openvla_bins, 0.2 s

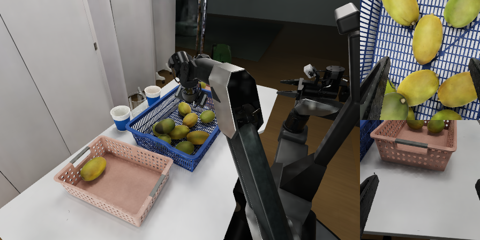R 445 -145 859, -87 -19 46, 47 -59 66, 94. L 46 -68 751, 10 26 96, 92 35 -19, 81. Camera 561, 0 -79 -62

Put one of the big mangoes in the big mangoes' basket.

128 128 128 128 128 128 255 127 139 149 128 130 128 217
